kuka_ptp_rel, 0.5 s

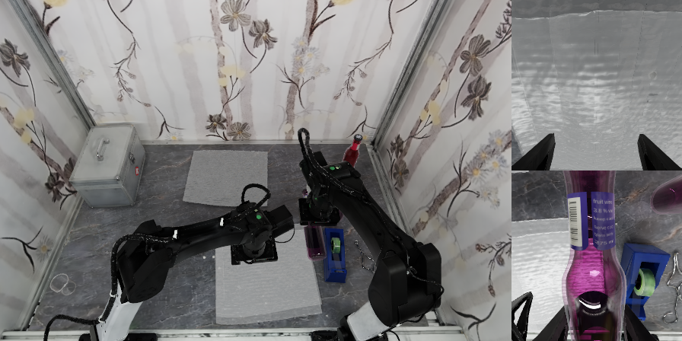R joints 16 89 79 -74 1 17, 283 -222 158, 10 1 -100, 0 -100 -1, 49. L joints -60 123 101 -67 -2 -67, 218 -53 66, 6 1 -100, 10 -100 0, 79. Camera -120 -48 891, 63 -1 -78, -1 -100 1

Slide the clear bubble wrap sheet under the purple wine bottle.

R: PTP_REL {A1 0.03, A2 -0.03, A3 0.16, A4 0.02, A5 0.01, A6 -0.18}
R: GRIP(30.5)
L: PTP_REL {A1 0.07, A2 1.92, A3 -5.35, A4 7.18, A5 -0.12, A6 -0.04}
L: GRIP(80.0)
